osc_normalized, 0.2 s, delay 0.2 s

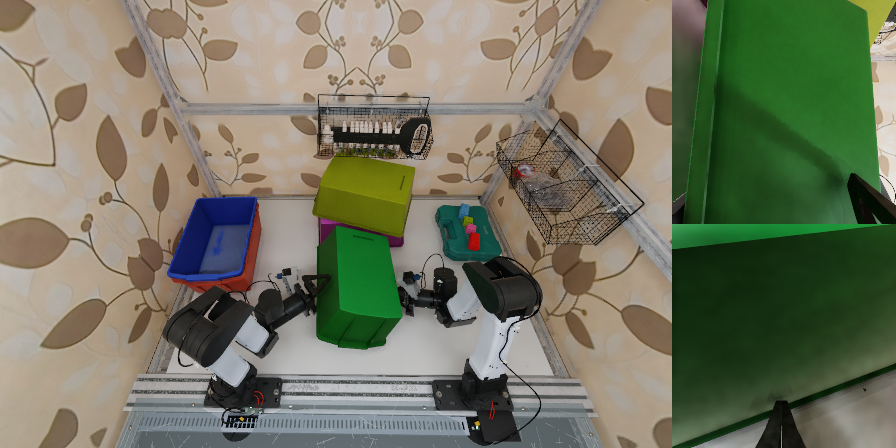R 275 -104 40, 24 94 -23, 96 -26 -8, 0. L 257 91 125, 61 -79 -8, 2 -9 100, 93. Camera -146 47 888, 65 2 -76, 1 -100 -1

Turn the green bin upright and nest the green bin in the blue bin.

[0.000, 0.000, 0.000, -0.002, 0.006, -0.001, 1.00, -0.002, 0.004, -0.007, 0.002, -0.001, -0.005, -1.00]
